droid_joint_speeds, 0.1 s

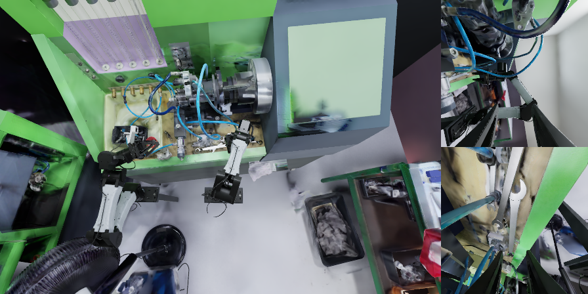R joints -17 84 57 -59 -18 56, 259 -253 95, 17 28 -94, -93 -26 -24, 38. L joints -4 36 32 12 63 -90, 195 68 346, 39 -92 7, -16 1 99, 53. Camera -57 -218 1265, 25 1 -97, 1 -100 0

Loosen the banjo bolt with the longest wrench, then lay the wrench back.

[0.04, 0.06, 0.02, 0.03, -0.04, 0.11, 0.60, -0.06, -0.09, -0.14, 0.20, 0.01, -0.19, 0.45]
